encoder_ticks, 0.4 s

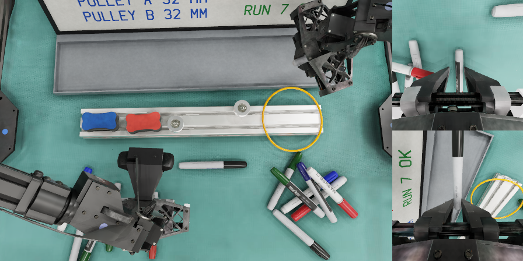R joints -18 -9 40 -9 52 147, 118 -197 108, 16 7 -98, -92 -34 -18, 12. L joints -26 26 12 4 56 -116, -163 94 18, 8 3 -100, -3 -100 -4, 27. Camera -130 1 681, 20 0 -98, 0 -100 -1
1841,1950,2504,1945,2639,3718,12,1757,2339,2182,2098,2689,733,27

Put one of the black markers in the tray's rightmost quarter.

1763,2073,2459,1896,2572,3828,0,1738,2259,2206,2092,2729,727,34
